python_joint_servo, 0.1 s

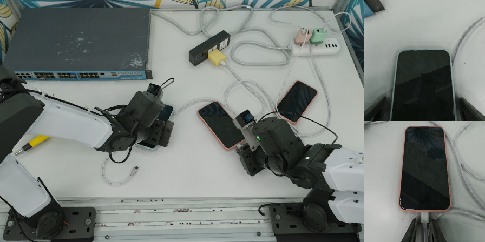R joints 44 54 6 -2 9 9, 181 -165 17, 54 33 -77, 53 -85 0, 19. L joints -49 94 32 9 -17 -21, 266 78 14, 59 -23 -78, -37 -93 -1, 93. Camera -141 2 714, 51 -1 -86, -2 -100 -1
right.servo_j([0.771, 0.949, 0.112, -0.040, 0.152, 0.150])
right.gripper.move(0.019)
left.servo_j([-0.854, 1.646, 0.562, 0.151, -0.304, -0.368])
left.gripper.move(0.093)

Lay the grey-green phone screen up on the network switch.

right.servo_j([0.768, 0.944, 0.105, -0.024, 0.155, 0.146])
left.servo_j([-0.854, 1.646, 0.560, 0.156, -0.301, -0.368])
left.gripper.move(0.063)
